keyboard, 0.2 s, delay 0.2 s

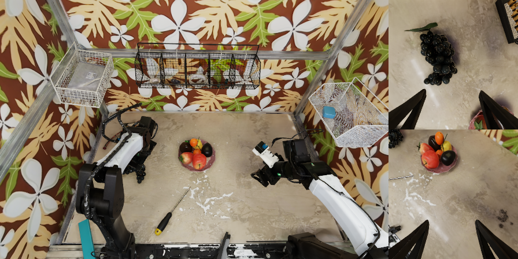R 272 716 376, -41 81 43, 73 1 68, 83. L -226 779 465, -22 95 21, 40 -11 91, 95. Camera 885, 1 78 63, 100 -1 0

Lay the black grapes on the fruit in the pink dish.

L> a2 f1 s1
